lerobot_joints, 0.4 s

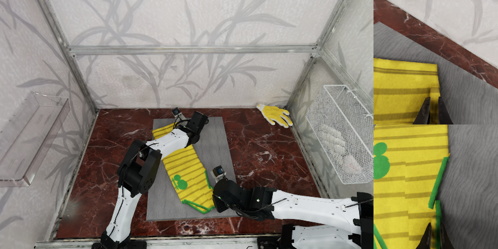R joints 69 68 38 -26 21 35, 176 -61 116, 54 33 -77, 44 -90 -8, 11. L joints -37 126 96 -20 -37 -56, 506 61 124, 78 19 -60, 42 -86 29, 11. Camera -145 65 897, 65 -2 -76, -2 -100 0
{"right_j1.pos": 68.6, "right_j2.pos": 68.0, "right_j3.pos": 38.4, "right_j4.pos": -25.9, "right_j5.pos": 20.7, "right_j6.pos": 34.6, "right_grip.pos": 12, "left_j1.pos": -36.6, "left_j2.pos": 125.6, "left_j3.pos": 96.3, "left_j4.pos": -20.1, "left_j5.pos": -37.2, "left_j6.pos": -56.3, "left_grip.pos": 12}

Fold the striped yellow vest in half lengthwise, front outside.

{"right_j1.pos": 68.9, "right_j2.pos": 67.6, "right_j3.pos": 39.2, "right_j4.pos": -27.1, "right_j5.pos": 20.8, "right_j6.pos": 34.8, "right_grip.pos": 31, "left_j1.pos": -36.5, "left_j2.pos": 125.2, "left_j3.pos": 96.9, "left_j4.pos": -21.0, "left_j5.pos": -37.2, "left_j6.pos": -56.2, "left_grip.pos": 31}
